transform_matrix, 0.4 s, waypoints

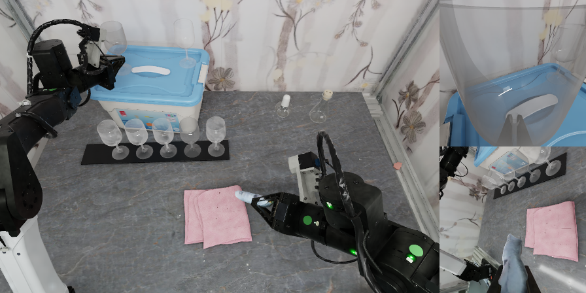R 209 -75 217, 50 70 -51, 15 -65 -74, 21. L 612 286 249, 85 -48 -20, -50 -86 -5, 7. Camera -6 -2 712, 58 2 -81, 2 -100 -1
right matrix: 0.855 0.147 0.498 0.209 -0.294 -0.653 0.698 -0.075 0.428 -0.743 -0.515 0.217; gripper: 0.021
left matrix: 0.152 -0.501 0.852 0.612 -0.145 -0.864 -0.482 0.286 0.978 -0.050 -0.204 0.249; gripper: 0.007

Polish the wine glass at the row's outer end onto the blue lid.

right matrix: 0.853 0.152 0.499 0.209 -0.294 -0.651 0.700 -0.074 0.431 -0.744 -0.511 0.218; gripper: 0.000
left matrix: 0.140 -0.483 0.865 0.700 -0.060 -0.876 -0.479 0.259 0.988 0.015 -0.152 0.238; gripper: 0.000
